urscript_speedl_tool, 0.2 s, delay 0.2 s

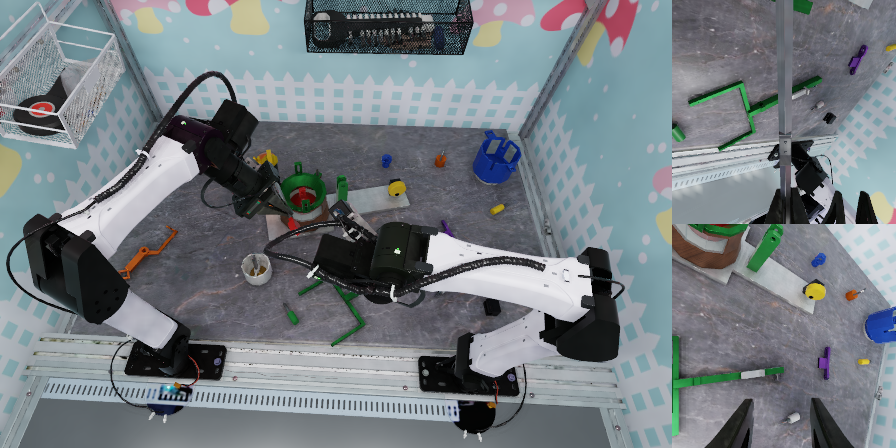R 82 611 366, 8 66 74, 76 -52 39, 35. L -93 620 447, 63 77 -4, 70 -55 45, 5. Camera 845, 1 83 56, 100 -1 0

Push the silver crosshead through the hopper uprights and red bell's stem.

speedl(in_tool([0.078, -0.086, -0.037, -0.15, 0.16, -0.28]), a=5) # right
rq_move(159) # right
speedl(in_tool([0.018, 0.018, 0.057, -0.17, -0.11, 0.10]), a=5) # left
rq_move(255) # left
